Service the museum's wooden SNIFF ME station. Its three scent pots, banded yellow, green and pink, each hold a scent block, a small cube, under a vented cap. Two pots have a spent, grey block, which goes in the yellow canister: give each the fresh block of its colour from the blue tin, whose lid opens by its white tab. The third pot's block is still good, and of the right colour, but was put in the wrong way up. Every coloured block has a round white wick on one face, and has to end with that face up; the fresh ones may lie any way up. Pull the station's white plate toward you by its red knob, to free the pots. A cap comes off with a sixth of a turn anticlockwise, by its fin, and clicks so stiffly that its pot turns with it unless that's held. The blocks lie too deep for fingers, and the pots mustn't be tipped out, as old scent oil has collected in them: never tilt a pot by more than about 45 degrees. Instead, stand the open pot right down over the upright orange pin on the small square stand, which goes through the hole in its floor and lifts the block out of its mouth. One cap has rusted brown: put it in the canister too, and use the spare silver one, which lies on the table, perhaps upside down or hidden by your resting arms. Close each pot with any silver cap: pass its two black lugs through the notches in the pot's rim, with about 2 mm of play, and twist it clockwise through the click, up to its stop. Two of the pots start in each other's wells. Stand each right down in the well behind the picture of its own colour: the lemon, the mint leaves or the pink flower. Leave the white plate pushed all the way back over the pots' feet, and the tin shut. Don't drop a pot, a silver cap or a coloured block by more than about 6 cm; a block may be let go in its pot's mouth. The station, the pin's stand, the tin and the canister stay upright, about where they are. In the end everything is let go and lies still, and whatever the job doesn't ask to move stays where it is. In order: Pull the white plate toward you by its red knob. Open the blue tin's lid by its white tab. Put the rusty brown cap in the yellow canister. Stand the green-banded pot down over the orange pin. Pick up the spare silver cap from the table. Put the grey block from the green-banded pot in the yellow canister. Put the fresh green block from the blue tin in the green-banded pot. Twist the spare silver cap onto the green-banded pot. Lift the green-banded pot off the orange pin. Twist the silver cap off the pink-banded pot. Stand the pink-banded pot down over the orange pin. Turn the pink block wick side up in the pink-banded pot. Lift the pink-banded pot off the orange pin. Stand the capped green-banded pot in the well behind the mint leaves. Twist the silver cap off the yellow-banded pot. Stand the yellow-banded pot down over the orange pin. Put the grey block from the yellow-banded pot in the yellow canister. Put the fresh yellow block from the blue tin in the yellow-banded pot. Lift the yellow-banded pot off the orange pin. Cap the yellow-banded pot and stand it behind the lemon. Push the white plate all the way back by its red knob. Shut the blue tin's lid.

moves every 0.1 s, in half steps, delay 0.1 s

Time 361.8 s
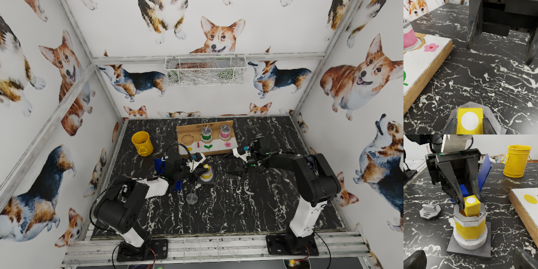C551 R524693359403521492492499600080 L502698358583537542545500411023

L500504500498498501524
L499502498498498501516
hold
hold
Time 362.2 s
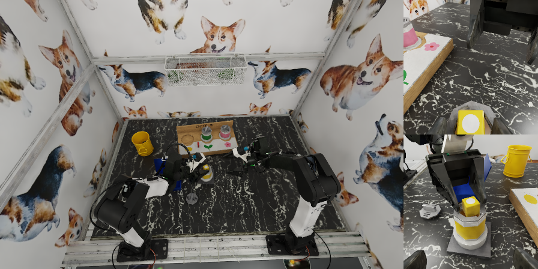C551 R524693359403521492492499600080 L502698358582538542546500411046

hold
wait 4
L493486504495494504500
L488472508491488505500
L478456503491474505500
